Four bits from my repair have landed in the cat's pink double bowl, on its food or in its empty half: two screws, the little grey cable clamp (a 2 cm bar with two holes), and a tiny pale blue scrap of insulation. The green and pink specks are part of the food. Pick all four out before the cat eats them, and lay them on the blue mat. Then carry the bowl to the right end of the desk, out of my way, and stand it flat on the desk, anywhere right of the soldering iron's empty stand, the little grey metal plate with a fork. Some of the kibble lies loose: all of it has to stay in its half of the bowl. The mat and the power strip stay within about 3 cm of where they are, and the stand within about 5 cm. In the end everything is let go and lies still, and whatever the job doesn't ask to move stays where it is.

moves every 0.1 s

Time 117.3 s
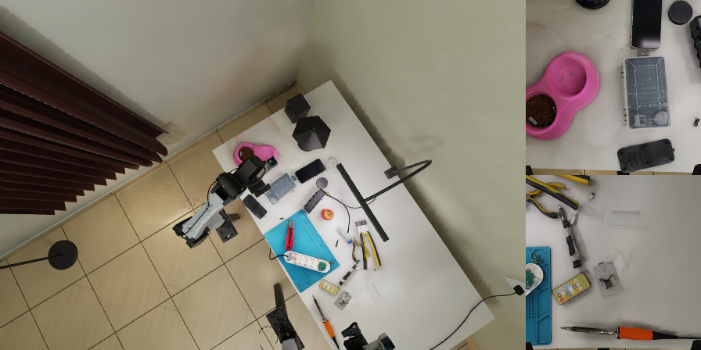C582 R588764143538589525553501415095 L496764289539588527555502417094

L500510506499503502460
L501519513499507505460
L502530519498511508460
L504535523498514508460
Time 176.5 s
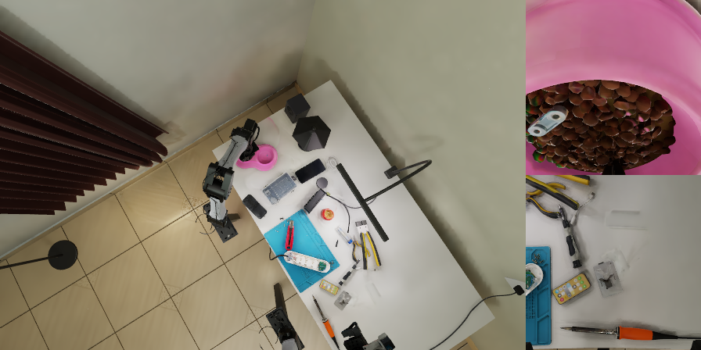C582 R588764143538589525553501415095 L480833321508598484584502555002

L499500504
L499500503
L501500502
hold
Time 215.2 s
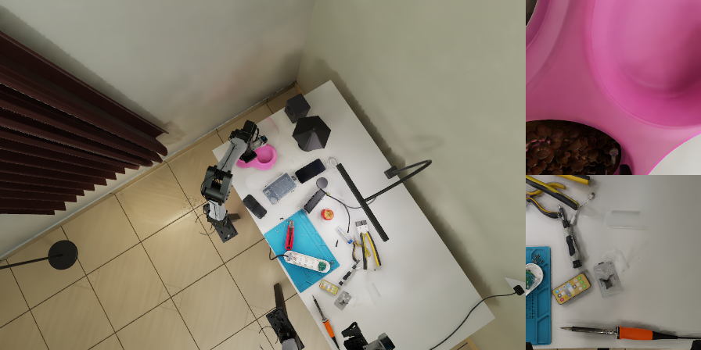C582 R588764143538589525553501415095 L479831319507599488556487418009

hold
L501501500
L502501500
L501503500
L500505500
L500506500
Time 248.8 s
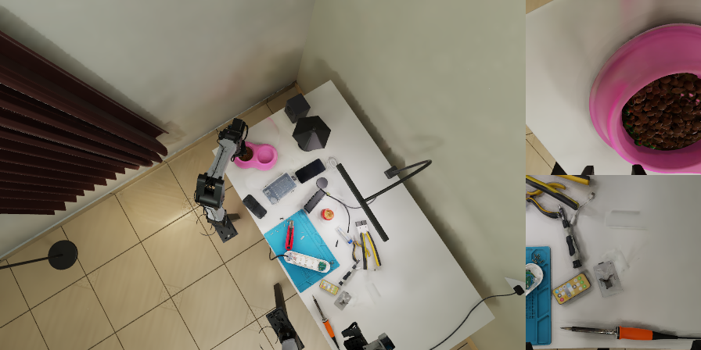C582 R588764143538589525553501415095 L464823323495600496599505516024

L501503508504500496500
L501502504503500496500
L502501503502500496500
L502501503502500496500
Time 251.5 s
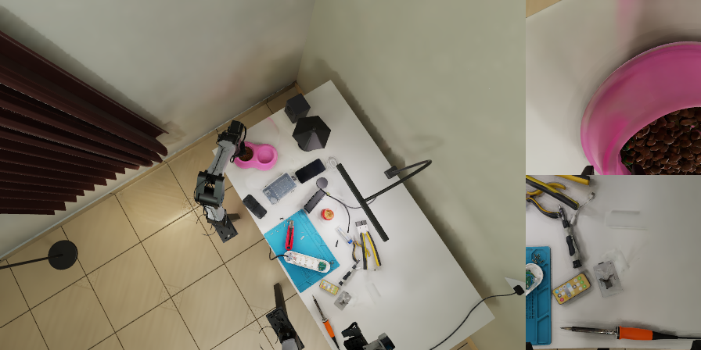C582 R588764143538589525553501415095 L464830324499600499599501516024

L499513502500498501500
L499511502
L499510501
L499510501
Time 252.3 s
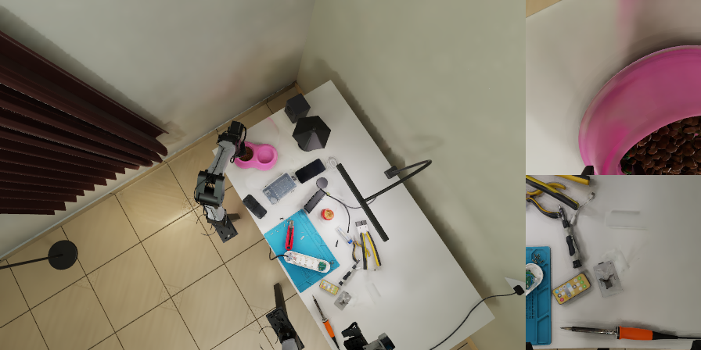C582 R588764143538589525553501415095 L464832324499600499599501516024

L499507499
L499504500
hold
hold
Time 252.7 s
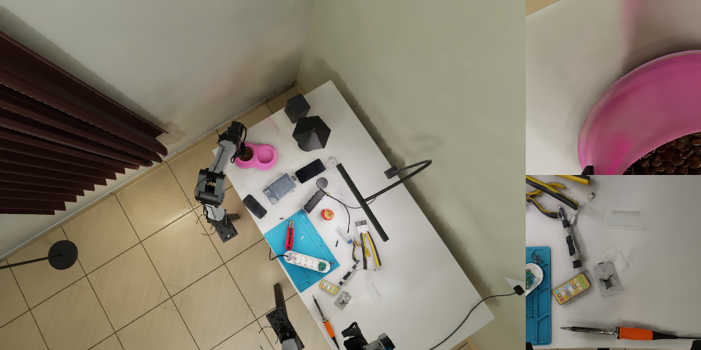C582 R588764143538589525553501415095 L464833324499600499598501518024

hold
L500499500500501500495
L500499500500501500495
L500499500500501500494
L500499500500501500494
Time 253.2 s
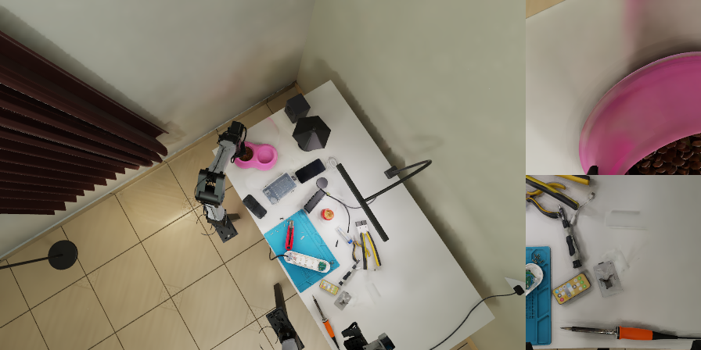C582 R588764143538589525553501415095 L464833324498600499598502518017

L501499500500501500494
L501499500500501500495
L501499500500500499495
L500499500500500499495
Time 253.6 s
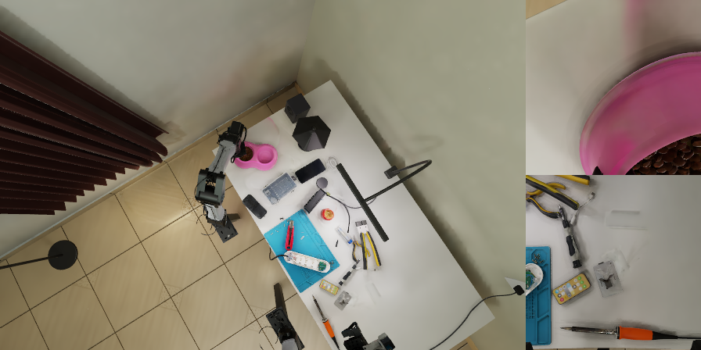C582 R588764143538589525553501415095 L464833324498600499598502518012

L501499500500500499495
R500500500500500500494 L501493500500500499495
R500500500500500500494 L501487500500500499504
R500500500500500500488 L501477500
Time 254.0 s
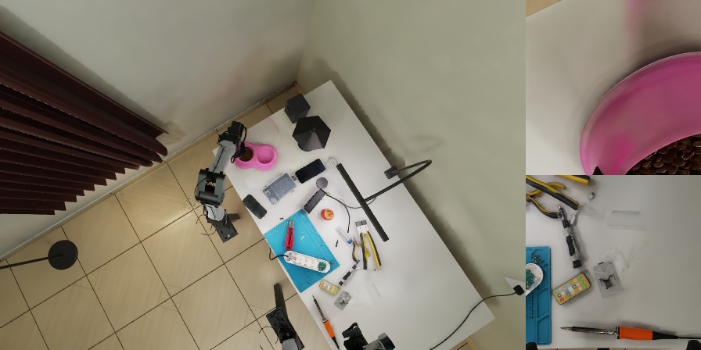C582 R588764143538589525553501415087 L463833324498600498598503518012

R500500500500500500488 L501466501
R500500500500500500488 L502455503
R500500500500500500488 L502447502503500498500
R500500500500500500488 L505444495503500498500
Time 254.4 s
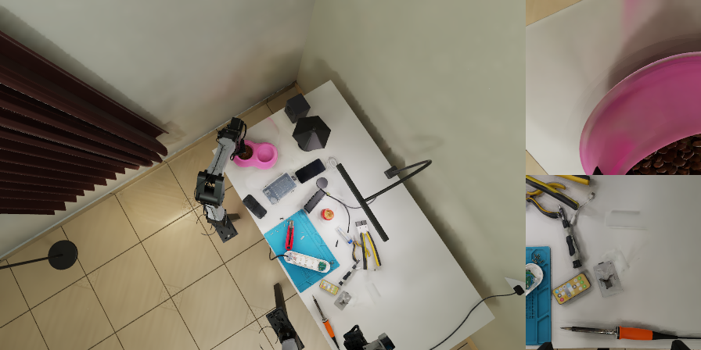C582 R588764143538589525553501415069 L464824325497600497598503518012

R500500500500500500488 L507443488502500498500
R500500500500500500488 L512449478501503498500
R500500500500500500488 L517456470501507498500
R500500500500500500488 L522467463501510498500
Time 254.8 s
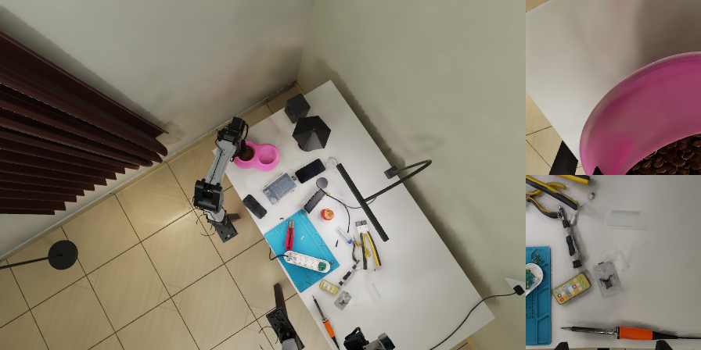C582 R588764143538589525553501415051 L467812320497600498599503513012

R500500500500500500488 L523474460501511498500
R500500500500500500489 L522484458501510498500
R500500500500500500493 L522490457500510498500
L522493459501509498500
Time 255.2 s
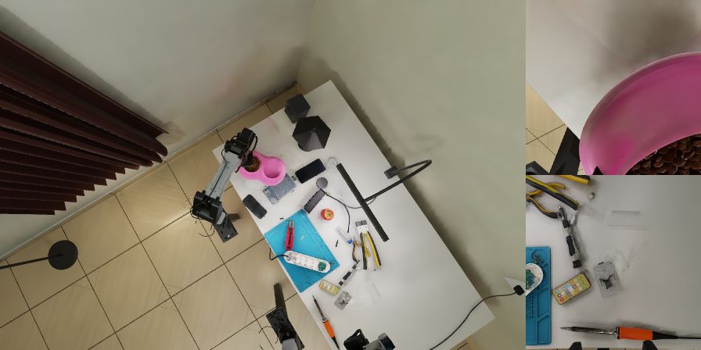C582 R588764143538589525553501415037 L474809307497600498600503498012

L523492461501508497500
L523492462502506497500
L523492463502505497500
L523493462502505497500
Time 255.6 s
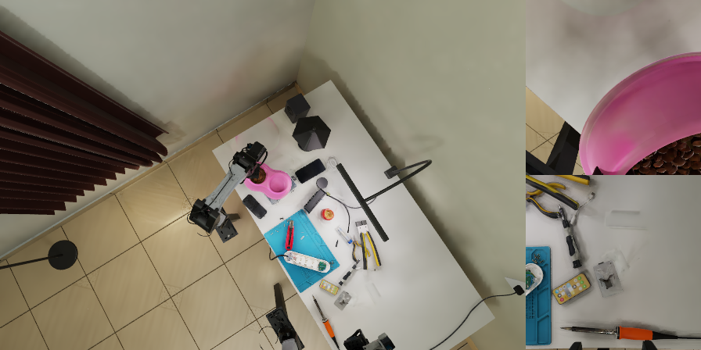C582 R588764143538589525553501415037 L481808295496600499599503487012

L522494462501505497500
R494506508498500502500 L522494462501506497500
R487513517497500505500 L522494462501506497500
R481520525495500507500 L522495462501506497500
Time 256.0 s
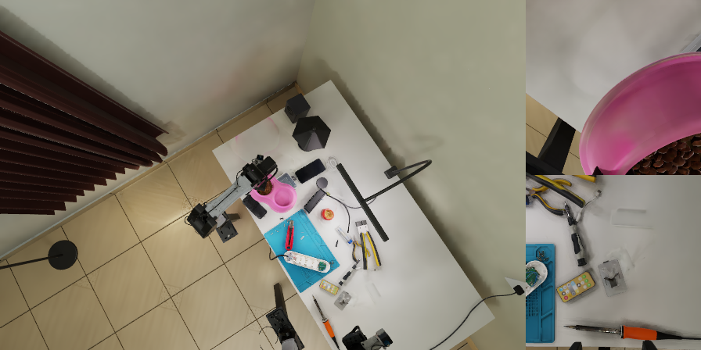C582 R585766147536590526556501417037 L489808283496600500597503475012

R478525526494502509500 L522495461500506497500
R478526525493504509500 L521496462500506497500
R479526524492505510500 L522496462500507497500
R480528523491506510500 L522496462500507497500
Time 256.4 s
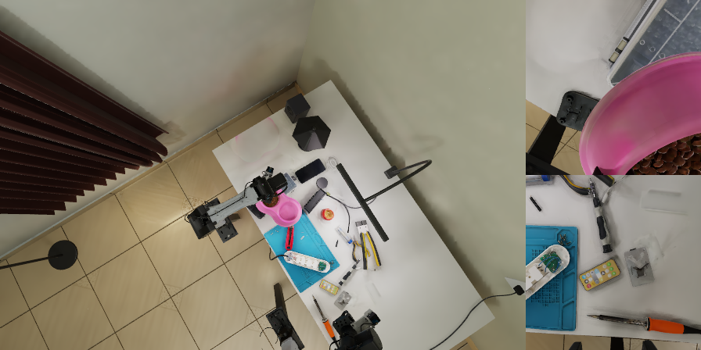C582 R577772158527594522558502419037 L496808271496600500593504463012

R480529523491506510500 L522497463500508496500
R479529522491506510500 L523498464499507496500
R478528522491505510500 L525500465499507496500
R478527523491505510500 L527502465499506497500
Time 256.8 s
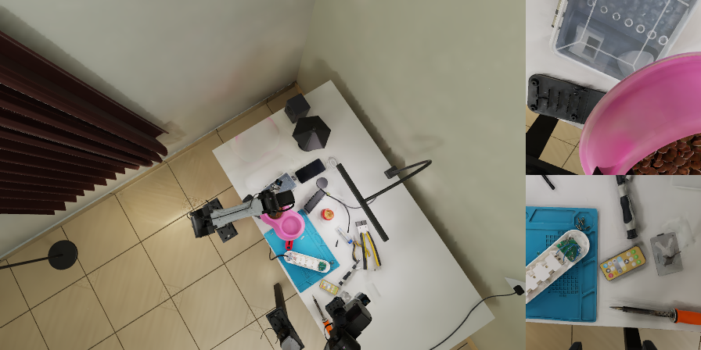C582 R571780168518597516558502419037 L502809259495600501587505451012

R477528523491505510500 L529502465499506496500
R477528523490505509500 L531500465499505495500
R477527523490504509500 L533498465499505494500
R477526523491504509500 L534499465499504494500
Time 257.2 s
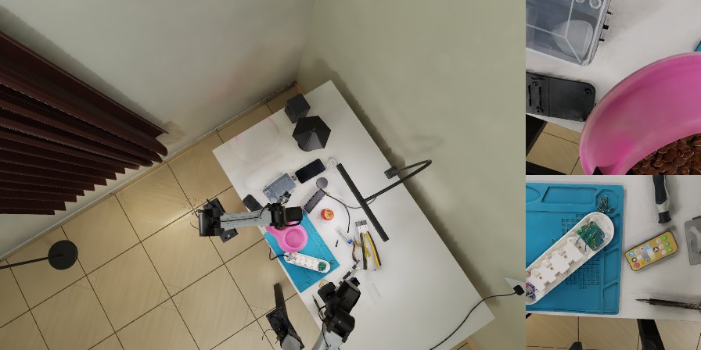C582 R563789177508599507558501418037 L509812248494600502582506442012

R477524524491504509500 L533500465499504494500
R477522526493504508500 L531501467499503494500
R478521527494503508500 L528500469498503495500
R484515518496503506500 L522497479498501495500
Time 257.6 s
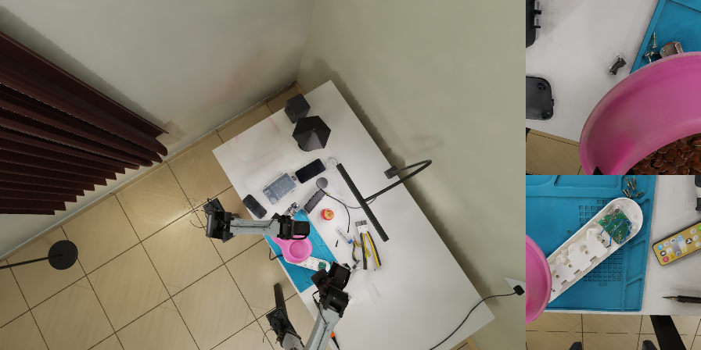C582 R557797186501600500557499418037 L516815238494600502577506437012

R487514516498503503500 L518495484498500495500
R488512515499503501500 L515494488498499495500
R487514516 L514494488498499495500
R489515513 L513494489498500495500
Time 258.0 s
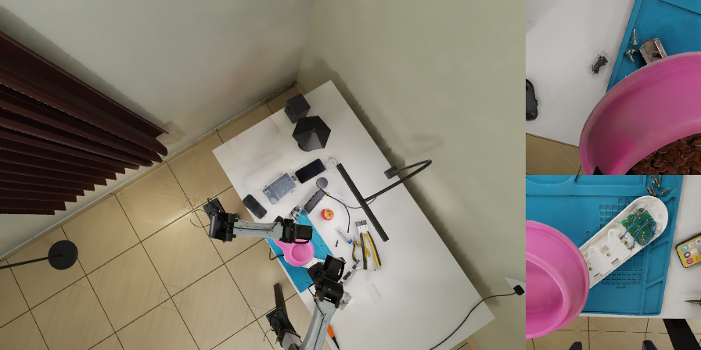C582 R553800192500600501556501417037 L518816235495600502576505436012

R492515510498502501500 L511494491498499496500
R493513507497502501500 L510493493498499496500
R493513505497501501500 L509492494498499496500
R492513503496501502500 L508492495498499496500
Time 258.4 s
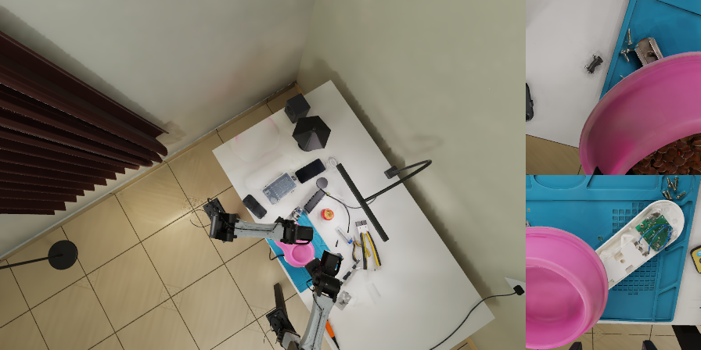C582 R552802195500600502556502417037 L519816235495600502576505436012

R493513503496501502500 L508492495498499496500
R493513502496501502500 L508492495498499496500
R492513502496500501500 L507494495498499496500
R493511501496500501500 L504496496498499497500
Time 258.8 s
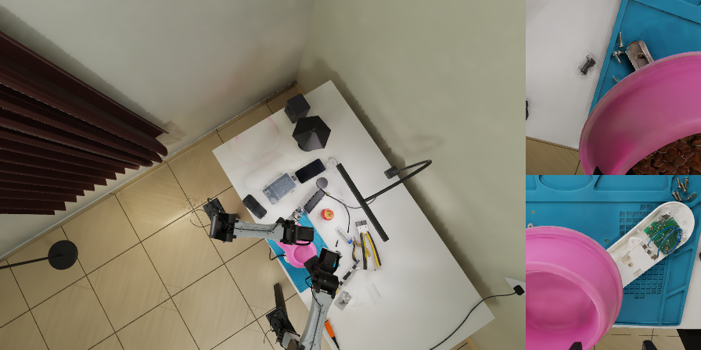C582 R551804197500600502555502417037 L520815234497600502577503436012

R495509498496500501500 L502497498
R496508496496501501500 L501498499
R497508495496501501500 L501498500
R496508495496501501500 L500498500
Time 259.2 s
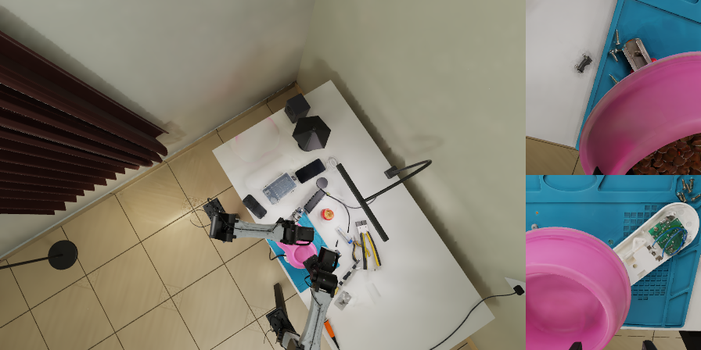C582 R551805198500600502555502417037 L521815233498600501577502436012

R496508495496501501500 L499498500
R497506496496500501500 L499498501
R498504497497500501500 L499498501
R499502497
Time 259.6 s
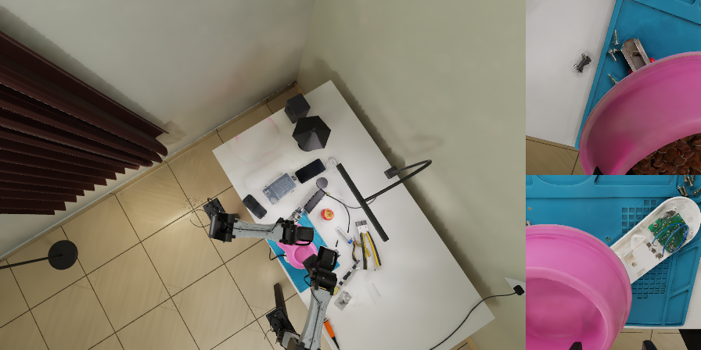C582 R550806197499600499555500416037 L521814233499600501577501436012

R499500497
R499499497
R500499498
hold
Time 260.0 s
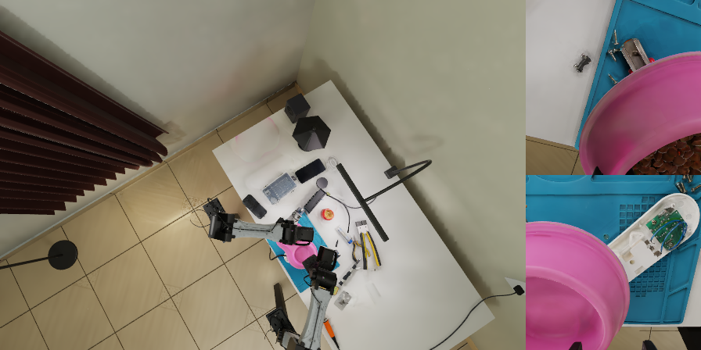C582 R550806196498600498555500416037 L521814233499600501577501436012

hold
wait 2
R498501500500501500500
R495503500500502500500
R495506500
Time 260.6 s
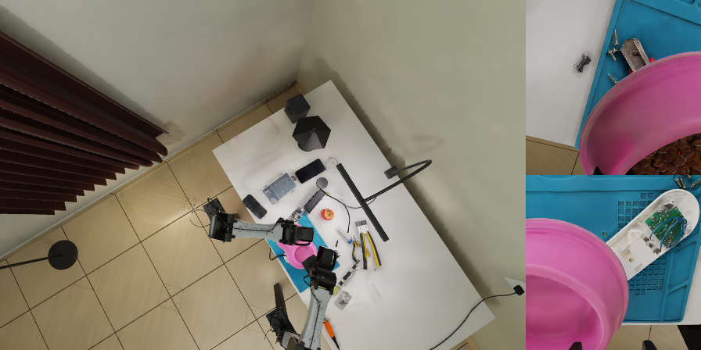C582 R549807196498600497554499416037 L521814233499600501577501436012

R497508501
R500510503
R501511504503501499500
R502508505504501499500
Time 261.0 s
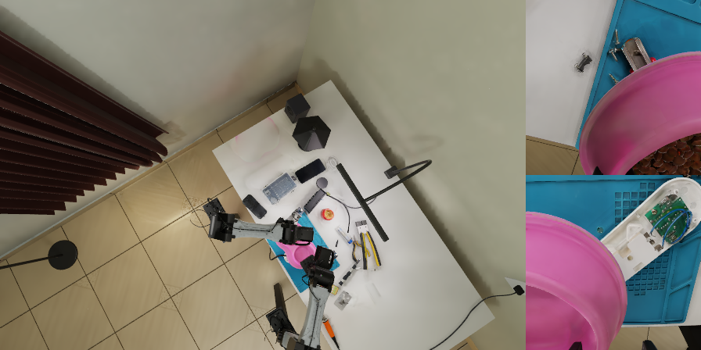C582 R548811195497600495554497416037 L521814233499600501577502436012

R502507506504501499500
R502505507504500499500
R502505507504500499500
R502504506504500499500
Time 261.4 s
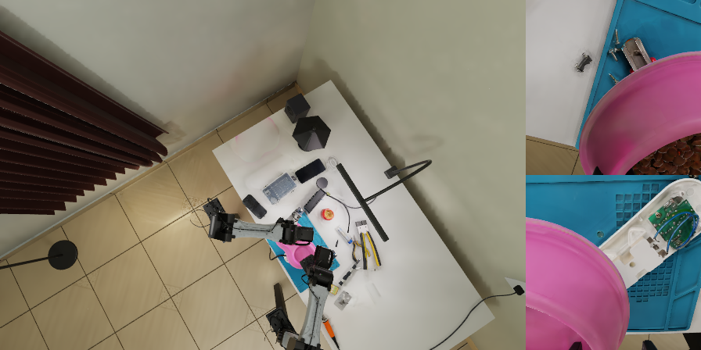C582 R548814195498600496554498416037 L520814233499600501577502436012

R502505505503500499500
R502505505503500499500
R502505505503500499500
R502503505503500499500
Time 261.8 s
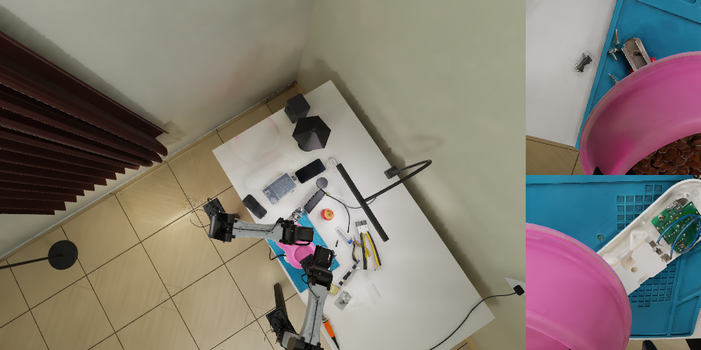C582 R548816195498600496554498416037 L520814233499600501577502436012

R502500505503500499500
R502499505503500499500
R501499504
R501499503
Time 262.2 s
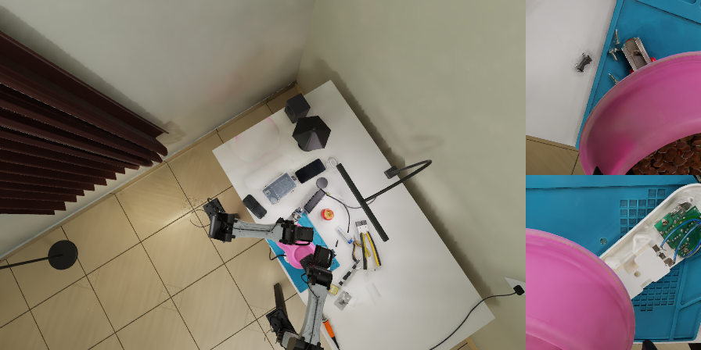C582 R548817196498600497554499416037 L520814233499600501577502436012

R501498502
R501497501
R500497501
R500498501
R500498500
R500498500
R500498500
R500498500
R500498500
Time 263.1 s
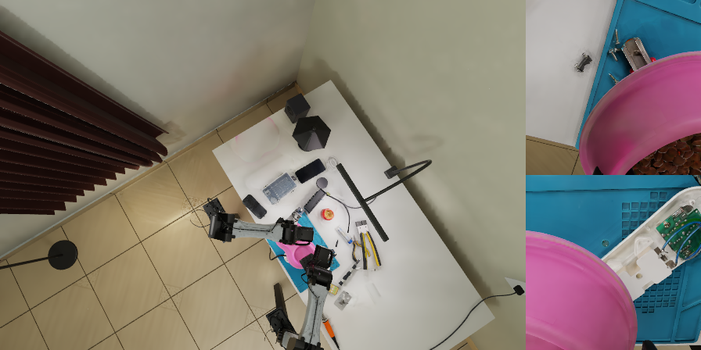C582 R548817196498600498554499416037 L520814233499600501577502436012

hold
hold
hold
R500499500500500500495
R500499500500500500495
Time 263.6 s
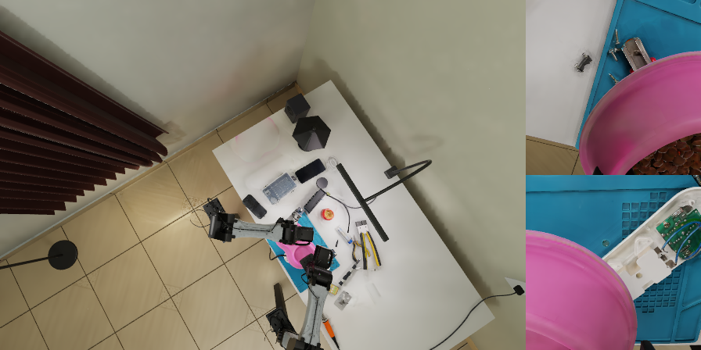C582 R548816196498600498554500416035 L520814233499600501577502436012

R500499500500500500494
R500499500500500500494
R500499500500500500494
R500499500500500500494
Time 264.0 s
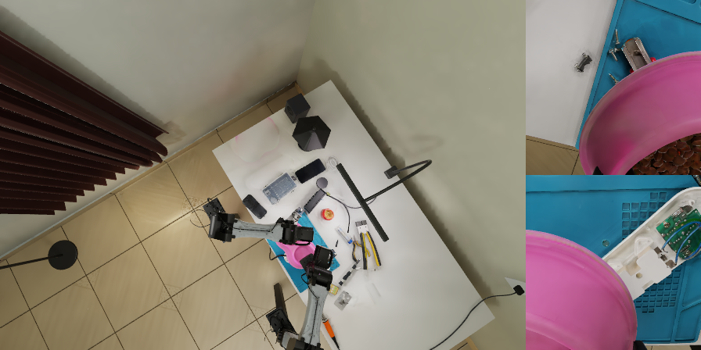C582 R548816196498600498554500416025 L520814233499600501577502436012

R500499500500500500494
R500499500500500500494
R500500500500500500494
R500500499499500500494
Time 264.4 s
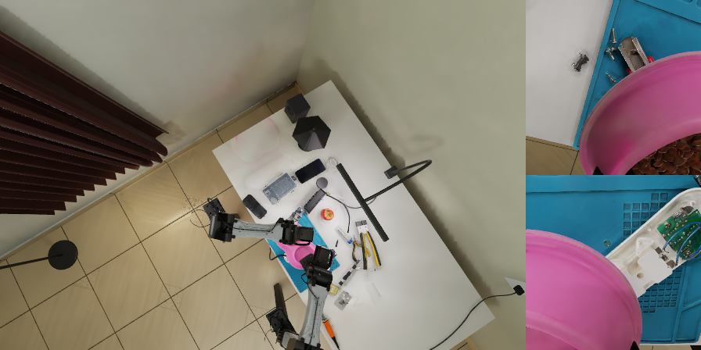C582 R548816196498600499554500416018 L521814233499600500577501436012

R500500499499500500494
R500500499499500500495
R500500499499500500494 L500500500501500500515
R500500499499500500504 L500499500501500500515
